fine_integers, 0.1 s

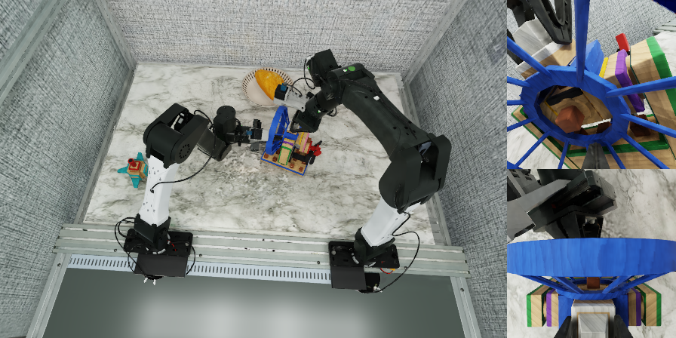R 326 -83 199, 12 42 -90, 95 -32 -2, 30. L 333 -45 112, -4 -100 -3, -86 5 -50, 0. Camera -173 11 865, 46 3 -89, 6 -100 0
32604,-8347,19852,-22952,-16313,-5066,3023,33306,-4457,11235,8923,-16252,15411,0

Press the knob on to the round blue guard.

32662,-8307,20061,-22929,-16346,-5089,0,33306,-4457,11234,8923,-16252,15411,0
